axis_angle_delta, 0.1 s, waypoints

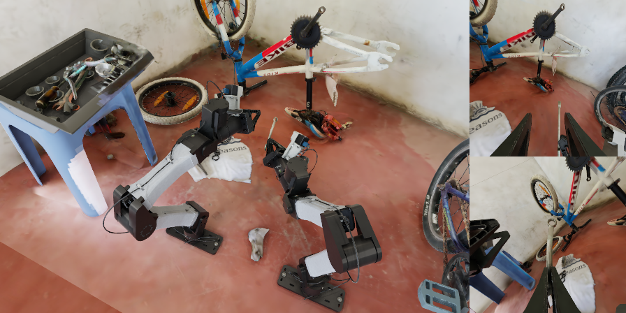R 291 56 270, 72 68 13, 59 -51 -63, 7. L 295 130 364, 95 -25 -16, -17 -91 37, 45. Camera -431 -162 983, 62 30 -72, 43 -90 -1

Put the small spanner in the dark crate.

right position: 0.1 0.0 0.0; rotation: -0.86 0.48 0.18 0.6; gripper: 0.0
left position: 0.8 -2.9 -3.2; rotation: -0.54 0.31 -0.78 4.0; gripper: 4.5
